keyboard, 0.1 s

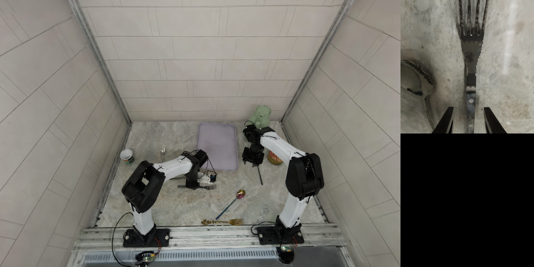R 275 793 454, -1 100 -4, -91 1 41, 38. L -24 860 363, 9 100 -1, -5 -1 -100, 34. Camera 891, 1 76 65, 100 -1 0

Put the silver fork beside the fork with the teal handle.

L> f7 s1 x4
